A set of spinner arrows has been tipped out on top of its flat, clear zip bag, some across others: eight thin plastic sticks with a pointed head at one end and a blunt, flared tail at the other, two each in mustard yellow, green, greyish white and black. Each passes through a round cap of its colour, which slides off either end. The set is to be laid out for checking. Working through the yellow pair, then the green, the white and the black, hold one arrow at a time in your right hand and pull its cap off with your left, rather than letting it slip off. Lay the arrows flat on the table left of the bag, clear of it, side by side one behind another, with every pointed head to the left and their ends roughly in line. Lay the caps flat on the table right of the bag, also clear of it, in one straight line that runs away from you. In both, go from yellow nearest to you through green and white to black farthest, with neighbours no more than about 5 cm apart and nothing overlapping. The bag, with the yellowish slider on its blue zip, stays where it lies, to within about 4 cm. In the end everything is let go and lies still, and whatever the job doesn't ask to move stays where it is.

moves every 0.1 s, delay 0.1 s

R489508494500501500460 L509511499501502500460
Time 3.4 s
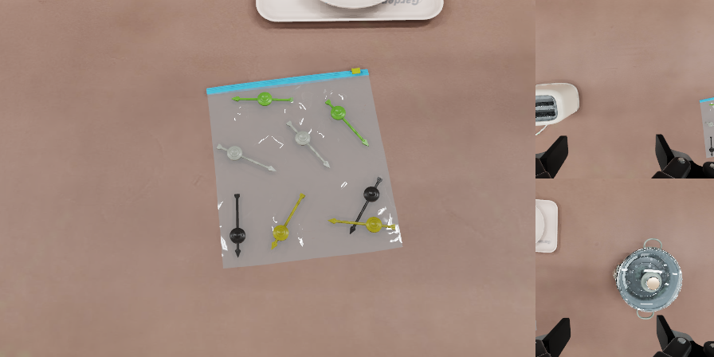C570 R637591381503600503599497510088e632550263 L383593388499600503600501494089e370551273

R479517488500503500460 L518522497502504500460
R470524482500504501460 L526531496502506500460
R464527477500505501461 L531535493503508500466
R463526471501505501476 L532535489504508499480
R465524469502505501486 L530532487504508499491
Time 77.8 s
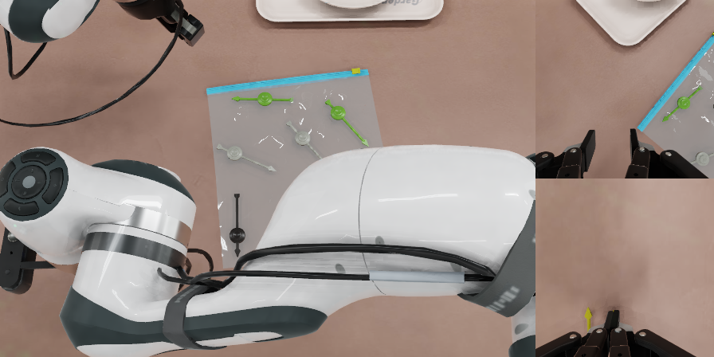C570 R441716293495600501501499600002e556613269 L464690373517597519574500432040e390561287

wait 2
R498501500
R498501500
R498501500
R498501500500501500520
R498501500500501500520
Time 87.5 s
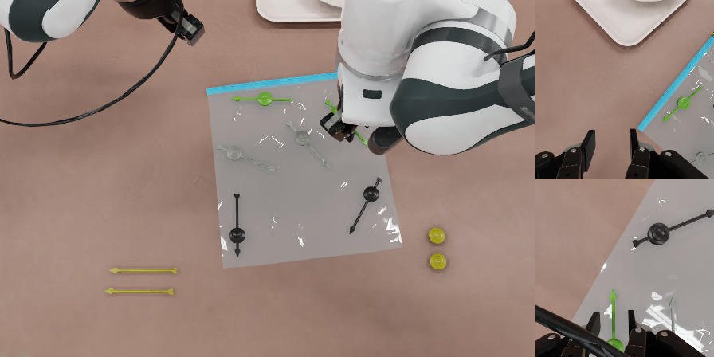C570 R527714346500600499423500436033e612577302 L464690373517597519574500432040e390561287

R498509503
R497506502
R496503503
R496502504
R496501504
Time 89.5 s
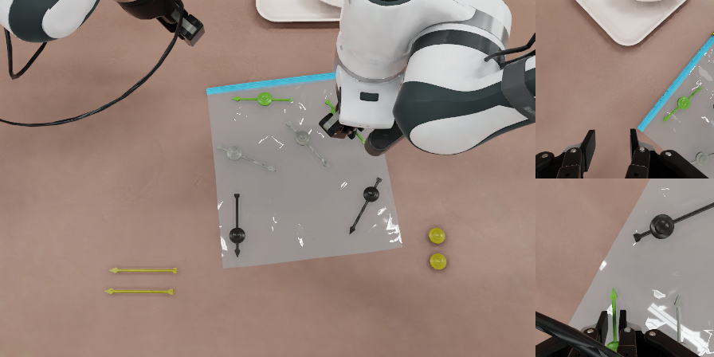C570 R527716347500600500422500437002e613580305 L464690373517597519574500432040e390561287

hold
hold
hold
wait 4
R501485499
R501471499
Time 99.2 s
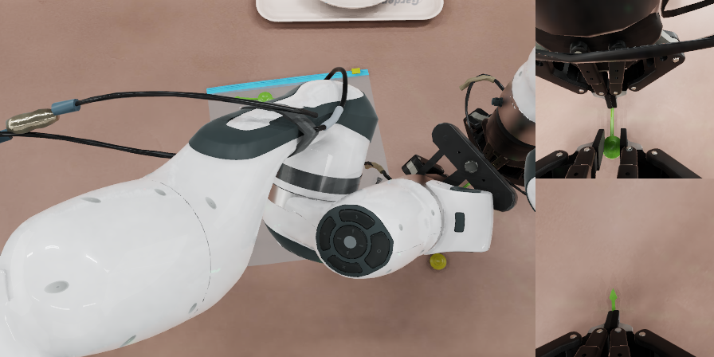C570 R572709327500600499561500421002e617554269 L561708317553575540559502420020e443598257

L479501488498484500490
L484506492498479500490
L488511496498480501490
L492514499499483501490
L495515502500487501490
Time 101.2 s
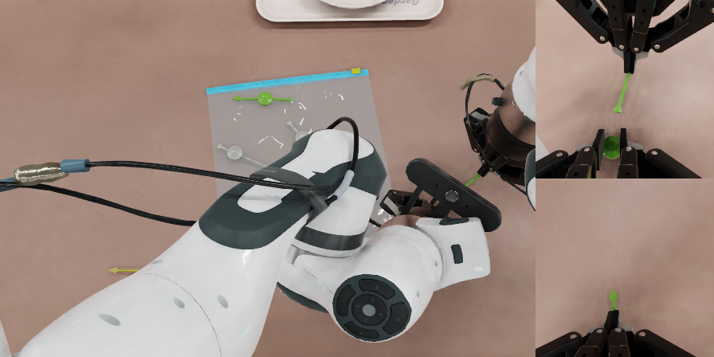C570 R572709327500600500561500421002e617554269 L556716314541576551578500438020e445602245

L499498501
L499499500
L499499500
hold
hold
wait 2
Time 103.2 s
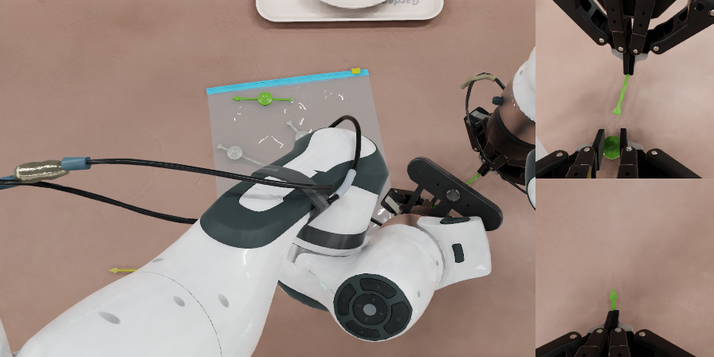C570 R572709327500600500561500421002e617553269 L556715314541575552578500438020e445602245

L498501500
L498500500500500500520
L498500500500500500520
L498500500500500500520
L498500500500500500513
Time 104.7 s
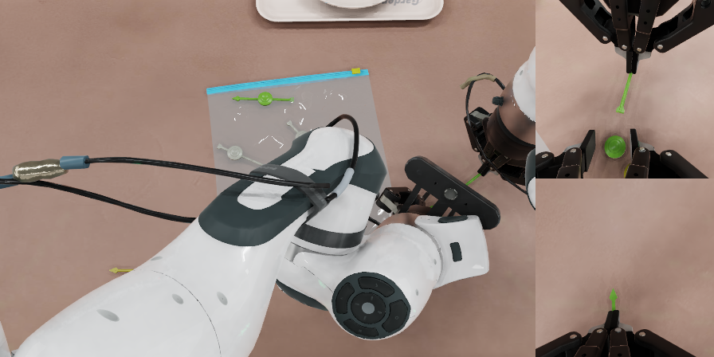C570 R572709327500600500561500421002e617553269 L555715315540576551578500438040e444600245

L489466496499500501500
L475464493498500502500
L466469491497500504500
R500499500500494500498 L456476496497501505500
R500499500500487500498 L451481502497501505500
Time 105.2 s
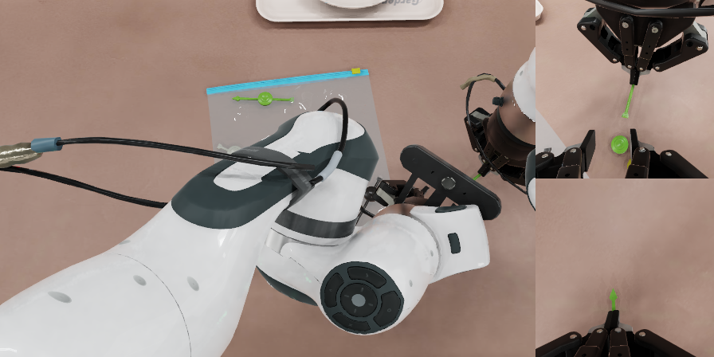C570 R572709327500600500561500421002e617553269 L550704313541577549579498438040e439590246

R500499500500484500498 L455486506498502505500
R500499500500481500498 L455489512498502504500
R500499500500480500498 L456491516498503504500
R500499500500480500498 L459492518498503503500
R501500501500480500498 L459492521497503503500
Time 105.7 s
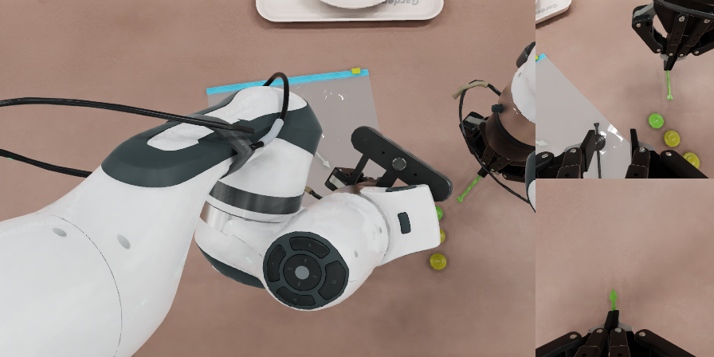C570 R572709327500600500576500435002e617553269 L534702317536581547579500439040e432579248

R501500501500479500498 L458490523497503503500
R502500501500480500498 L461490523498503503500
R489496498499480500498 L461489522497504502500
R477493495499479500498 L460489520497504502500
R469490494499480500498 L463490519497504502500
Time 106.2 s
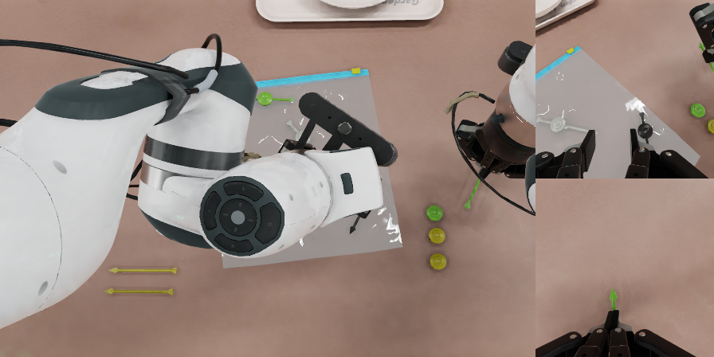C570 R570709325501600500589499455002e616553268 L518700325534583543578500438040e426572255

R462490495500480501498 L462489520497503502500
R458492495500479501498 L461489521497503502500
R459495496500480501498 L464489520497503502500
R457498495499480500498 L462488522497503502500
R455501494498479500498 L461488523497503502500
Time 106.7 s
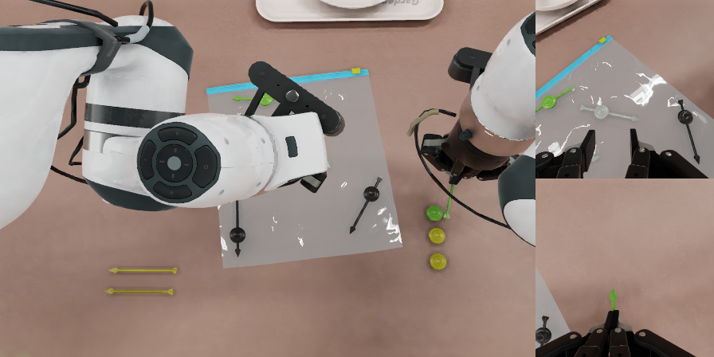C570 R558705322501600502597500477002e614553267 L503700332531587539578500437040e417566263

R455504495498480500498 L463488523498503502500
R452508494497480501498 L462488524498503502500
R450511494497480501498 L461487524498503502500
R452512494496481501498 L463488523498503502500
R450513494496480501498 L460488525498502502500
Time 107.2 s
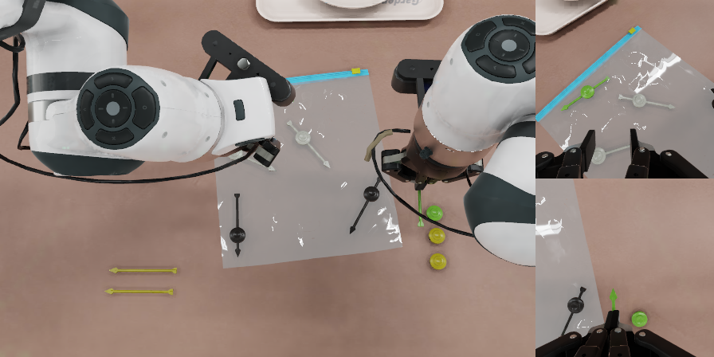C570 R544703319501600504600499500002e611555268 L488698339530589535577499436040e407561271

R448512494496479501498 L458488526498502503500
R450512494496480501498 L460489525498501503500
R449512493496480501498 L458489525498501503500
R448512493496480501498 L457489525498501503500
R450512494496481501498 L459490524498501504500
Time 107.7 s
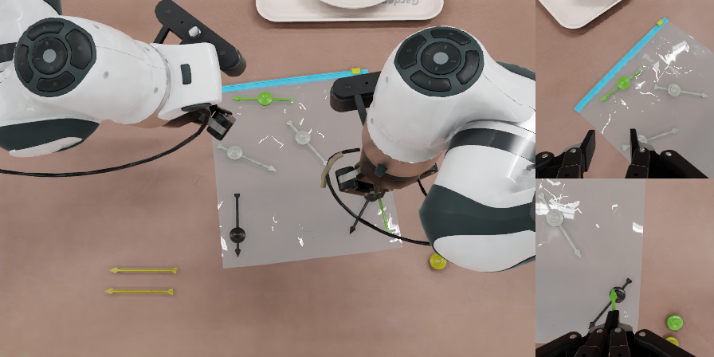C570 R530703317501600504597498524002e606558273 L473696346528591531575499434040e396558277

R449512493496480500498 L458490525497500504500
R448512493496479500498 L457490526497500504500
R450513493496480500498 L460490524497500503500
R448513492496480501498 L458490525497500503500
R448513492496480501498 L457490525497501503500
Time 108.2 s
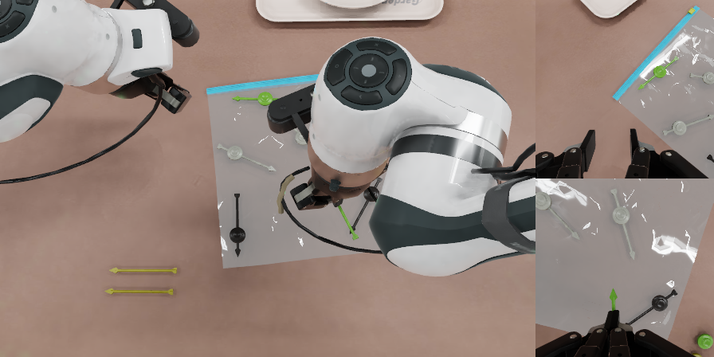C570 R515703314501600504589497546002e600562277 L458695354525593528575500434040e387556279

R450513492495481501498 L460490523497501503500
R449514492495481500498 L459489524497501502500
R448514492496480500498 L459489524497500502500
R450514492496481500498 L461489523497500502500
R448515491496480501498 L461489523497500502500
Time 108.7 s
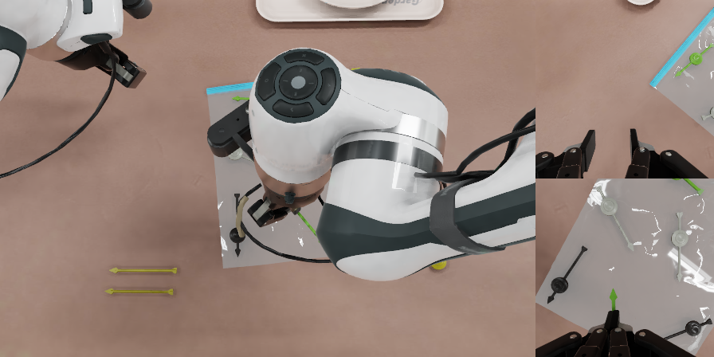C570 R501702311501600504576497565002e593568280 L442694362521595524575501433040e381554279

R448515490495480500498 L461488523497501502500
R450515491495481500498 L464488523497501501500
R448515491495480500498 L464487525497501501500
R445515491495479500498 L464487527496501501500
R451516492495481501498 L471487526497501500500
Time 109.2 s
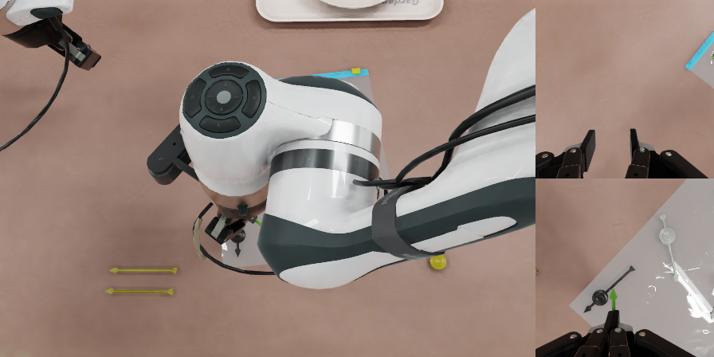C570 R486702308501600504558496581002e586575283 L426693367517596521574502433040e377553277

R448517491495480501498 L483488522
R447517490496479500498 L494490518
R453517492496482500498 L501491513
R450518490495481500498 L504491512
R448519490495480500498 L504491512
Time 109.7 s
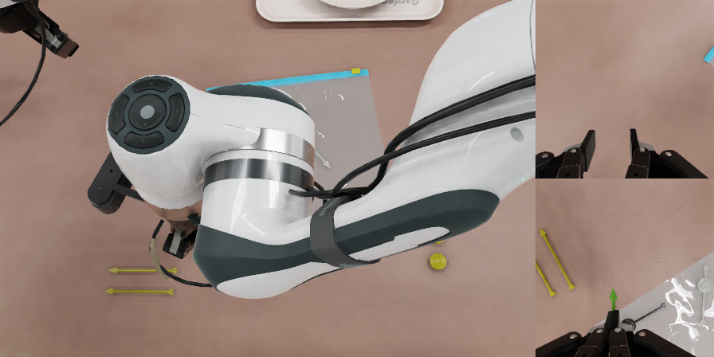C570 R471702304500600505537496593002e577584284 L421692370516597520574502433040e375553277

R454520492495482500498 L504491512
R452525492495481500498 L504493510
R453529493495481500498 L502496507
R458530494495483500498 L501499504
R462532495495486500498 L500502501
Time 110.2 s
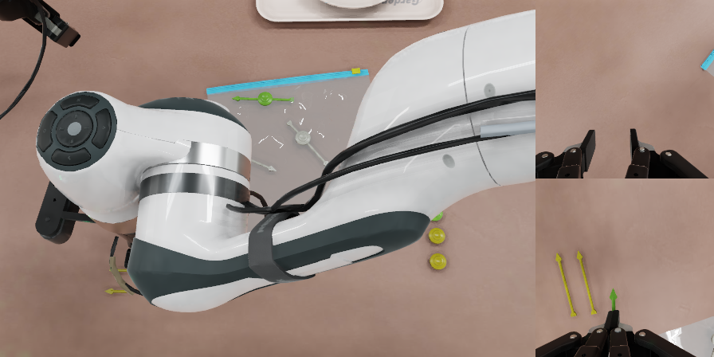C570 R456703301500600504515496599002e569595282 L422689373518596520574500432040e375553277

R468532496495488500498 L499503500
R473531497495490500498 L499503500
R480528499495492500498 L499503500
R486528500496495500498 L500503500
R491529501496496499498 L500503500
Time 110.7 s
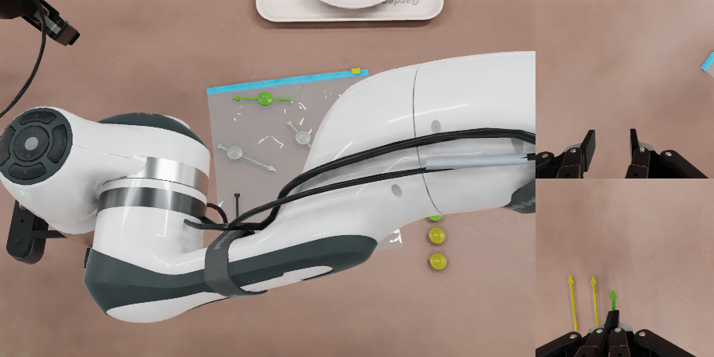C570 R448707300499600504503496600002e562606280 L422689373518596519574500432040e375553277

R494529501496497499498 L500503500
R496529501496497499498 L500502500
R496529501496498500498
R497530501496498500498
R498528501496499500498
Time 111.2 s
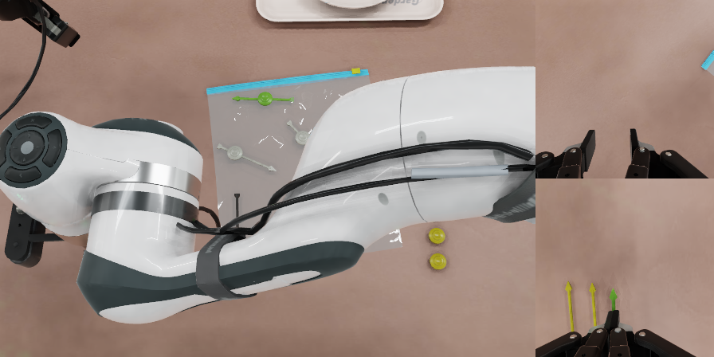C570 R447710300500600503502497600002e561610279 L422690373518597519574500432040e375553278

R497526501497499500498
R497523501497499500498
R497522501497498500498
R497521501497499500498
R498521501497499500498
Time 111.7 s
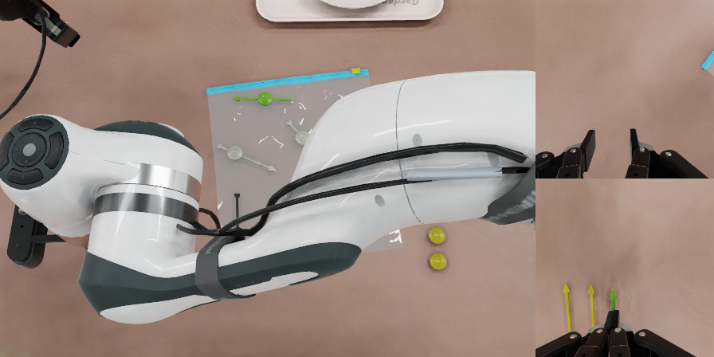C570 R446711300500600503502497600002e560612279 L422690373518597519574500432040e375553278

R499520501497499500498
R499516500
R498510498
R498503497
R498498496
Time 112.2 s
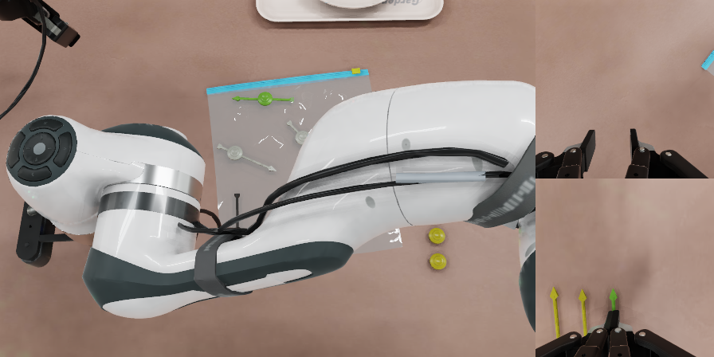C570 R446717301500600501501499600002e560616280 L422690373518597519574500432040e375553278

R500498497
R501498498
R501498499
R502498500
R502498500
R502498500
R502498500
R502498500
R502498500
R502498500
R502498500
R502498499
R502499499
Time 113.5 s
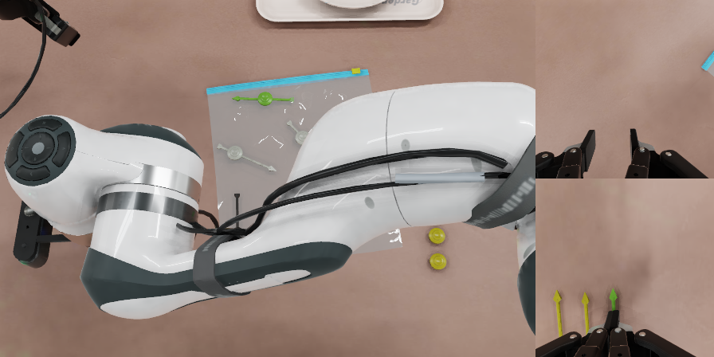C570 R446717301500600501501499600002e560616280 L422690373518597519574500432040e375553278

R502499498
R502500498
R502500499
hold
hold
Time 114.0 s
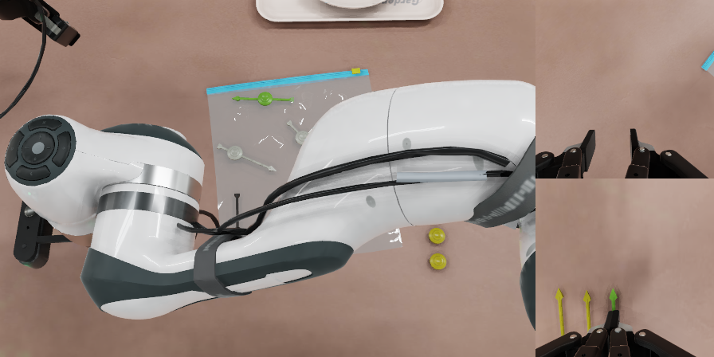C570 R446716300500600500501500600002e560616280 L422690373518597519574500432040e375553278

hold
hold
hold
R499500500500500500521
R499500500500500500521
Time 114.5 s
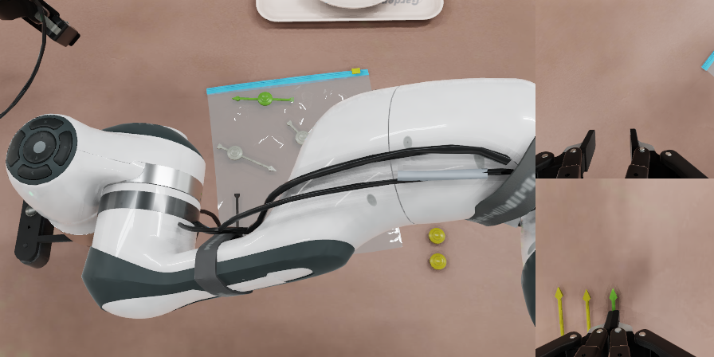C570 R446716300500600500501500600002e560615280 L422690373518597519574500432040e375553278

R499500500500500500520
R499500500500500500509
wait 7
R499487500
R499473500
R505466509
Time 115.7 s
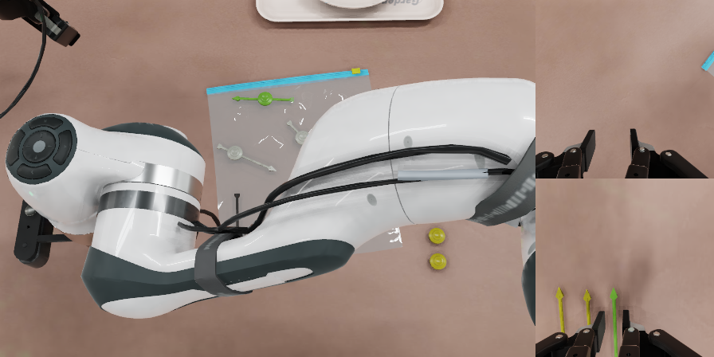C570 R446715300499600500501500600023e560614280 L422690373518597519574500432040e375553278

R513464518
R523471527
R530479532
R535489535
R536495535
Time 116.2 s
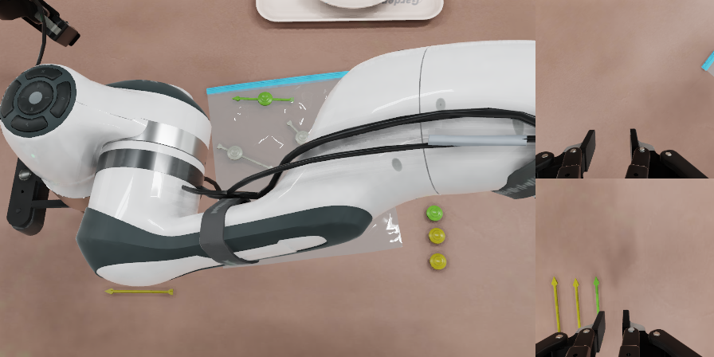C570 R450704310499600501502499600023e564607284 L422690373518597519574500432040e375553278

R535498535499499499500
R532499534
R531499534
R531498534
R531497534500499500500
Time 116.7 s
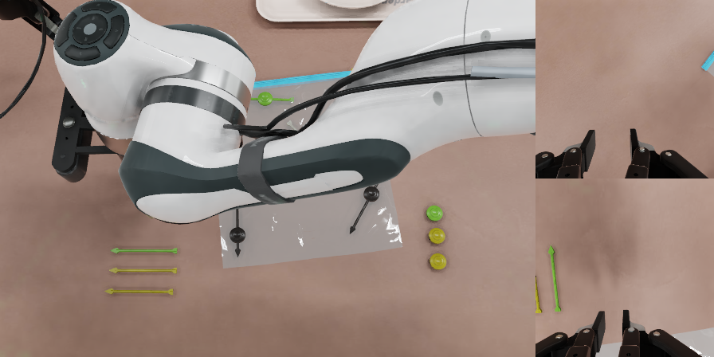C570 R461703325500600500503500600023e571602291 L422690373518597519574500432040e375553278

R530497534
R530497534
R530497534
R529497535499499500500
R529497535
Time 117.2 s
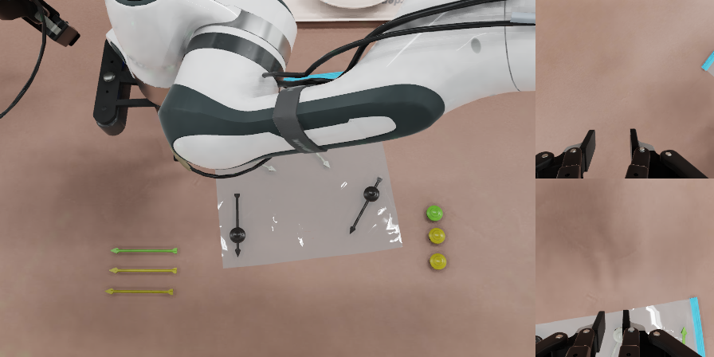C570 R472703339500600500503500600023e577599296 L422690373518597519574500432040e375553278

R529497536
R529498534
R522498524
R519498520500500500500
R517498517
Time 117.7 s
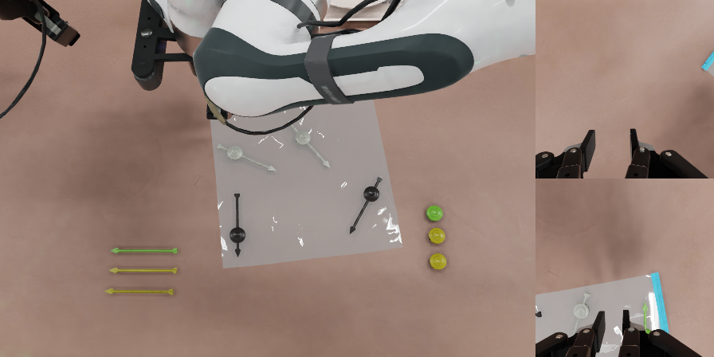C570 R481702352500600499504501600023e582598301 L422690373518597519574500432040e375553278

R516498516
R515498515
R514498513
R512499511
R510499509
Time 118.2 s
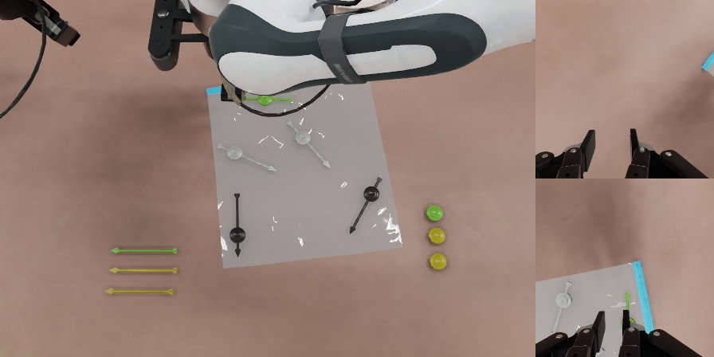C570 R485702358500600499505501600023e585598302 L422690373518597519574500432040e375553278

R510499508
R509498508
R509498509
R509498508
R507498506
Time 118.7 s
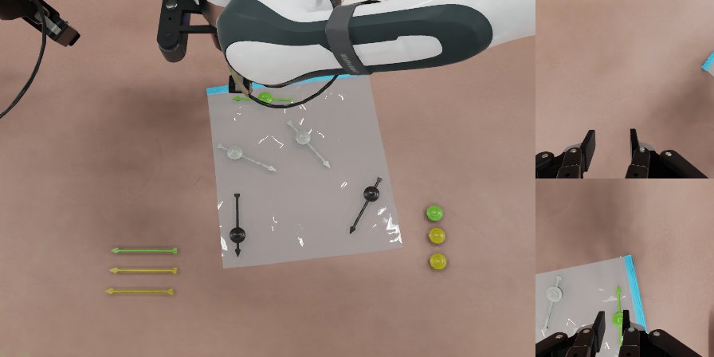C570 R487702360500600499505501600023e586598303 L422690373518597519574500432040e375553278

R505498503
R504499502
R503499501
R503499501
R503499501
R503499500
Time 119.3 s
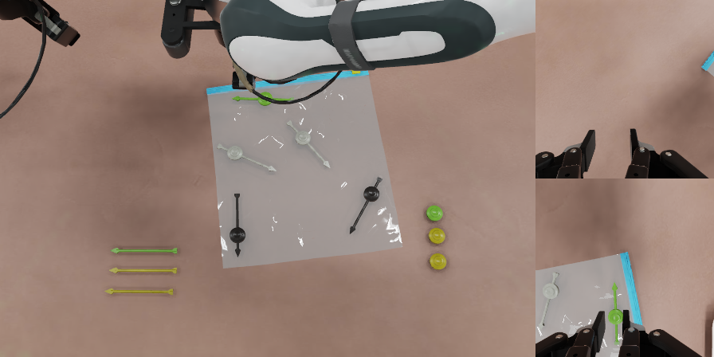C570 R488702361500600499504501600023e586598303 L422690373518597519574500432040e375553278

R502499499
hold
hold
hold
hold
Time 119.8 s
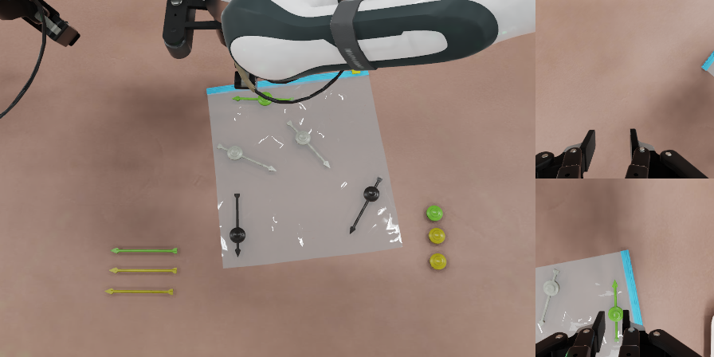C570 R488701361500600500503500600023e586597303 L422690373518597519574500432040e375553278

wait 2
R495512500
R490521499
R489523499
R487527499
R486528500
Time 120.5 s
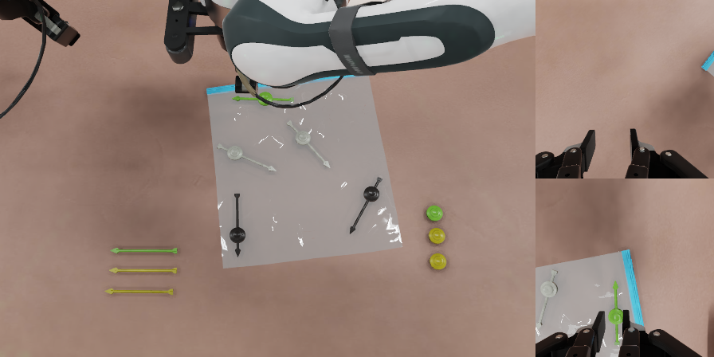C570 R488705360500600499503501600023e586598303 L422690373518597519574500432040e375553278

R486526502
R487523504
R488520505
R489518505
R489515505
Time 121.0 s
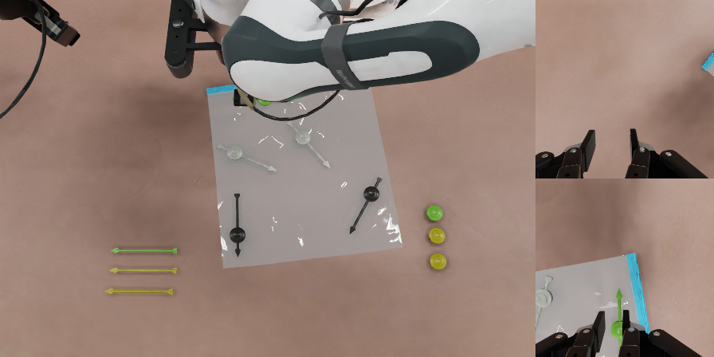C570 R487711359500600499503501600023e584601304 L422690373518597519574500432040e375553278

R490515505
R491515505
R491515505
R491515505
R491513505
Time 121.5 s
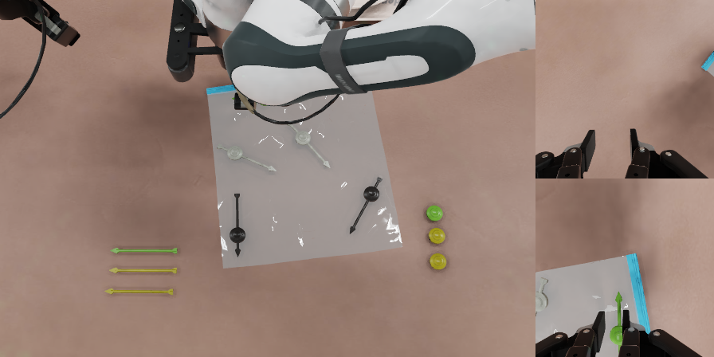C570 R487713359500600498503502600023e584603304 L422690373518597519574500432040e375553278

R491511505
R491510505
R491509505
R491509505
R491509505
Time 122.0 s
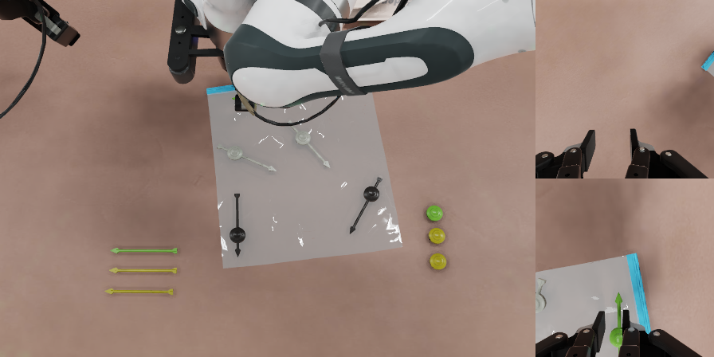C570 R487714359500600498503502600023e584604304 L422690373518597519574500432040e375553278

R491508506
R493504508
R495500508
R498501506
R500501505
